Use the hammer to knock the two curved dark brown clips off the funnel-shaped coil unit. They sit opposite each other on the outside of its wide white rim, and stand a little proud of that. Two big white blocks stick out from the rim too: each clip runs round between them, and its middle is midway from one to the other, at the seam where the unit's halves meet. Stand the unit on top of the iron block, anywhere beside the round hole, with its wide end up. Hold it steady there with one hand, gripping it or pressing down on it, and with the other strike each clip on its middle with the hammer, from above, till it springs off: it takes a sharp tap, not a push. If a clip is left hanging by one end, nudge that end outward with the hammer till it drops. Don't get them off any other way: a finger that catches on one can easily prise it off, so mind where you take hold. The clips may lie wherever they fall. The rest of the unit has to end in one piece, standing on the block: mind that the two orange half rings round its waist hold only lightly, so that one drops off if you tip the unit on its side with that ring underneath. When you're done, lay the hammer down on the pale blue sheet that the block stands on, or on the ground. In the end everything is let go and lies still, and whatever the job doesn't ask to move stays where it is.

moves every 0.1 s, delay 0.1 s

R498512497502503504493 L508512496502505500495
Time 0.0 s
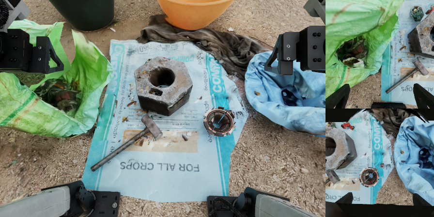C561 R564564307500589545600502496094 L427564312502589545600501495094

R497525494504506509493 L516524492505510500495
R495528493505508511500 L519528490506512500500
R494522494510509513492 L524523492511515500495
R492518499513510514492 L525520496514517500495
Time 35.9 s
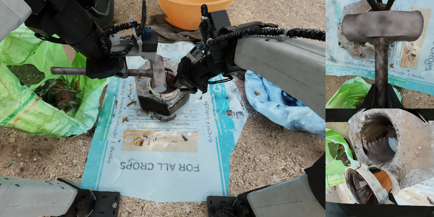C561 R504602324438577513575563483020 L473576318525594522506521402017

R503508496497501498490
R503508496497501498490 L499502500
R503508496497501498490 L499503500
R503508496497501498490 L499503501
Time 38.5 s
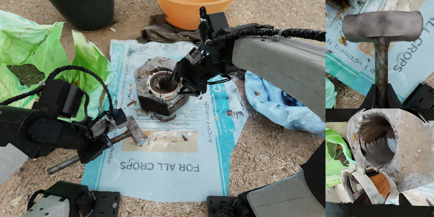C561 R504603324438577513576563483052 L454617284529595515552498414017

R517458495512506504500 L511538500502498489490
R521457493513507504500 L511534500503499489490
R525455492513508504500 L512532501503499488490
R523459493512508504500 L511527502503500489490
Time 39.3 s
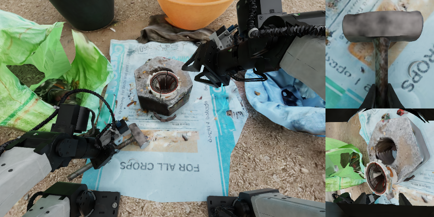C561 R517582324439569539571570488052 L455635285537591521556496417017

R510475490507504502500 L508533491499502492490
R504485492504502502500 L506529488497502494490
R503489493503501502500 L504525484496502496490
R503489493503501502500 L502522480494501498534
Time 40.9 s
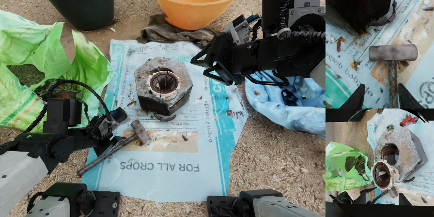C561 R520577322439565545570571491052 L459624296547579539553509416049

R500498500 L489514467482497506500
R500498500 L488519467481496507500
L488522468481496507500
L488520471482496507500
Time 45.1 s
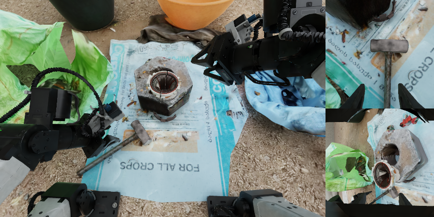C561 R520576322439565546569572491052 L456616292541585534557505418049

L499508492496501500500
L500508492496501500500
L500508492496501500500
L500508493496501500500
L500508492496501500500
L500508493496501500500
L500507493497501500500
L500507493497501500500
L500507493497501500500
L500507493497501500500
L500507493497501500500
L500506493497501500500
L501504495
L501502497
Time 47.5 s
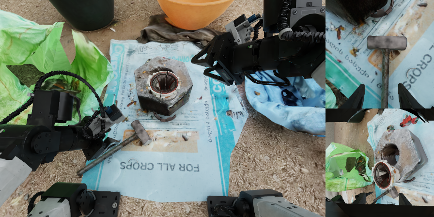C561 R520576322439565546569572491052 L456618290540586531557503418049

hold
hold
hold
hold
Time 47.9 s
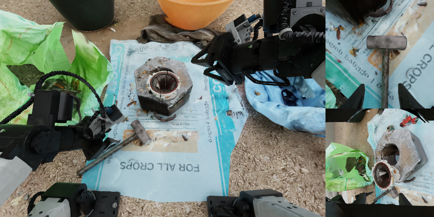C561 R520576322439565546569572491052 L456618290540586531557503418049

hold
hold
hold
hold
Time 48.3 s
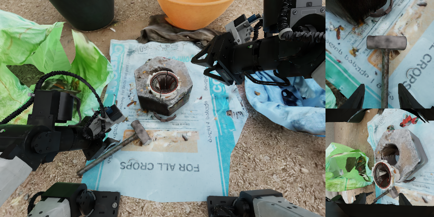C561 R520576322439565546569572491052 L456618290541586531557503418049

hold
hold
hold
hold
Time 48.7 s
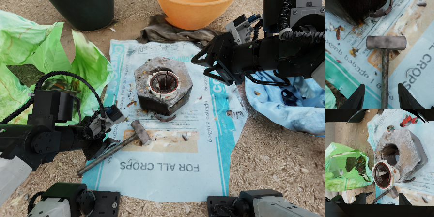C561 R520576322439565546569572491052 L456618290541586531557503418049

done
